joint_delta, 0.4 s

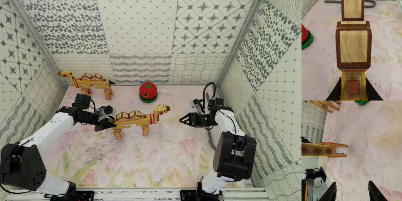R joints -14 93 66 -54 -58 -17, 334 -246 150, 28 79 -54, 26 -61 -75, 50. L joints -10 87 66 -42 49 60, 316 121 171, 14 -80 -59, -99 -15 -4, 31. Camera -107 -68 869, 63 0 -77, -1 -100 0

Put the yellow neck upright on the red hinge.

R521394356636454372499 L505500490488534495469
